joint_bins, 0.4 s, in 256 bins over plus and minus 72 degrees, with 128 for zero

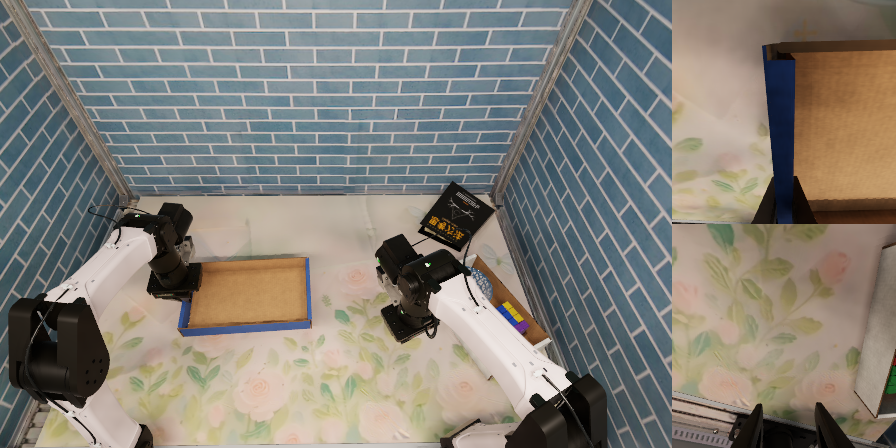R joints 27 78 71 -77 5 1, 219 -211 160, 12 -3 -99, 42 -90 8, 36. L joints -7 101 83 -72 0 -11, 320 266 109, 0 1 -100, 7 -100 -1, 9. Camera -119 -62 895, 64 -1 -77, -1 -100 0

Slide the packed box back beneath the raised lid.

81 118 124 127 128 144 101 159 129 146 110 128 159 0
